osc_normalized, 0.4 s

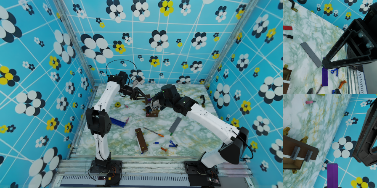R 340 2 286, 60 53 -60, 45 39 80, 10. L 352 60 297, -14 -91 -38, -86 -7 50, 25. Camera -118 69 883, 64 1 -77, 1 -100 -1

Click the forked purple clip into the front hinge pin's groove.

[-0.015, 0.016, -0.024, -0.001, 0.012, 0.009, 1.00, 0.000, -0.003, -0.005, 0.001, 0.010, 0.000, 0.48]
